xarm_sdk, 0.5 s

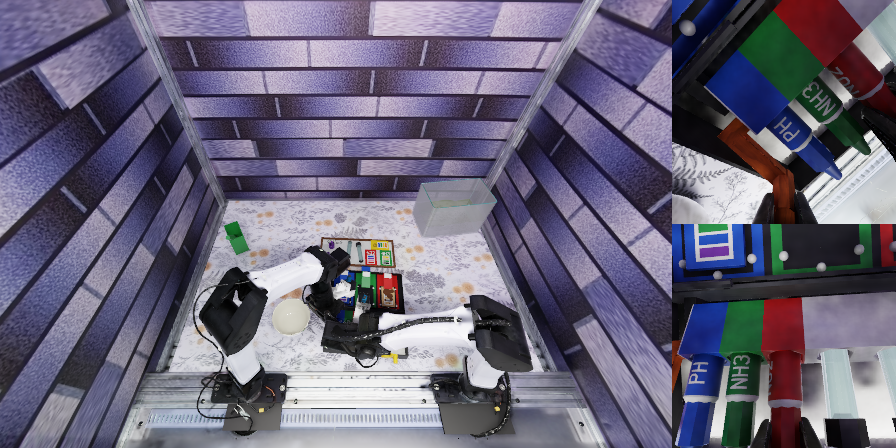R 129 4 62, 43 2 -90, -13 -99 -8, 16. L 158 86 80, -32 -16 -93, -68 -65 34, 14. Camera -143 68 886, 65 0 -76, 0 -100 0
right.set_servo_cartesian([129.2, 4.0, 62.2, -175.0, -24.8, -9.4])
right.set_gripper_position(148)
left.set_servo_cartesian([158.2, 86.0, 80.3, 159.9, 6.0, -48.2])
left.set_gripper_position(125)

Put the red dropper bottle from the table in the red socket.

right.set_servo_cartesian([131.4, 4.0, 60.3, -175.2, -25.3, -9.5])
right.set_gripper_position(138)
left.set_servo_cartesian([158.1, 86.0, 80.2, 159.9, 6.1, -48.1])
left.set_gripper_position(0)
